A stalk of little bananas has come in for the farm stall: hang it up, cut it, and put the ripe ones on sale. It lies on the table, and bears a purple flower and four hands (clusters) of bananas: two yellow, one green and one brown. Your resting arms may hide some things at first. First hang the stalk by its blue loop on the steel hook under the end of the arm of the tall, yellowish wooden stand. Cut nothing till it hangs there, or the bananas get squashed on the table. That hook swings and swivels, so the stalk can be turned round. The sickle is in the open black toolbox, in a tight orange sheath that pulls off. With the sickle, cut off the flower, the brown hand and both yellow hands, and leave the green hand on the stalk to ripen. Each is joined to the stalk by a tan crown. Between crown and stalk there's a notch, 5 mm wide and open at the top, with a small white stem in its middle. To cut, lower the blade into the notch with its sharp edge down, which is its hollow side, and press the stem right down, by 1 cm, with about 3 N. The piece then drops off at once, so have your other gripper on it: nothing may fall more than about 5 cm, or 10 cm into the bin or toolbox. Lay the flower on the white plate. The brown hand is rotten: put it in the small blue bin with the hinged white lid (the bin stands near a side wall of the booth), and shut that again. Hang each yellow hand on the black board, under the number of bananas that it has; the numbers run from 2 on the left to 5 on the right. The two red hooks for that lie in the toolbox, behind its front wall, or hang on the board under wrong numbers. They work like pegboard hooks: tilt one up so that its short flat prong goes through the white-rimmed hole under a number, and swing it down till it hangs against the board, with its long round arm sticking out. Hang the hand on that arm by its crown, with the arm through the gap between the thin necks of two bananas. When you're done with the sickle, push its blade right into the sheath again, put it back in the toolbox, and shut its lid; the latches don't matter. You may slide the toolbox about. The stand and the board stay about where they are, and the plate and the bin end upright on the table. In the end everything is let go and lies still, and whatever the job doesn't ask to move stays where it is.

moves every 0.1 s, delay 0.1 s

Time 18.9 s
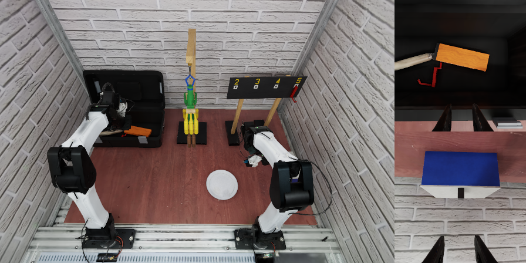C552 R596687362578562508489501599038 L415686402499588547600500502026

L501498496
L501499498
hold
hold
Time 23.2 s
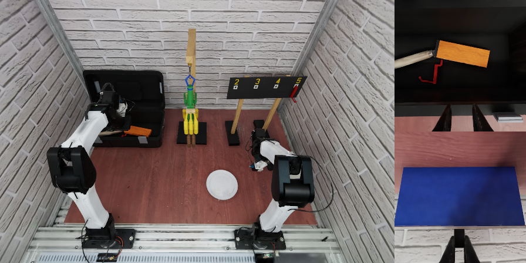C552 R607703364578562508491499600012 L415686401499589545600501501026

R500499500500500500495
R503491500500500500509
R505482500
R510474500500500502500
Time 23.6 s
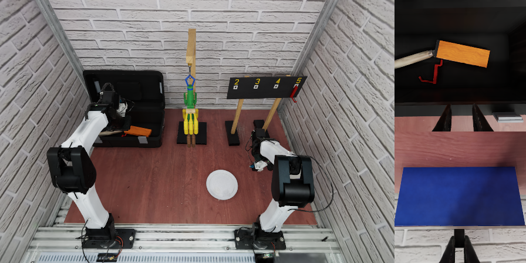C552 R607703364578563507491499600012 L415686401499589545600501501026

R514467500500500502500
R518464501500500508500
R519462501500500512500
R519466501501500517500
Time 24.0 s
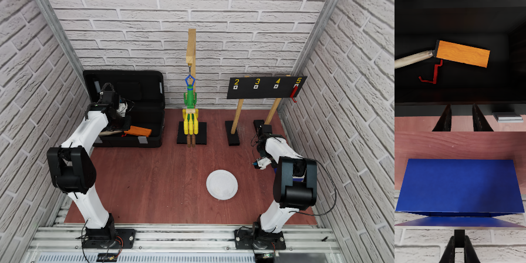C552 R610698364571570505492501600012 L415686401499589545600501501026

R516470500501499521500
R514475500501501523500
R512478500500503524500
R510485500500506524500
